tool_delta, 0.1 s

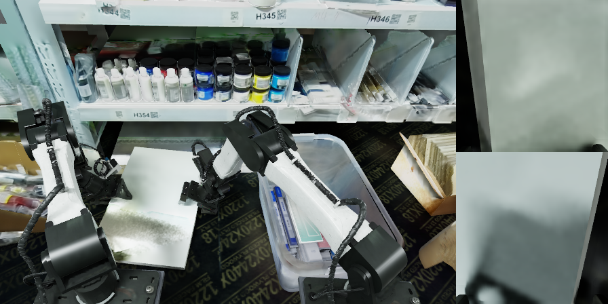R -93 806 599, -48 87 13, 87 49 -5, 82. L -338 808 623, 53 83 16, 85 -52 -14, 81. Camera 844, 2 68 73, 100 -3 0

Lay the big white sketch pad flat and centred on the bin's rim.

R502490501502501501490 L500504502499498501491
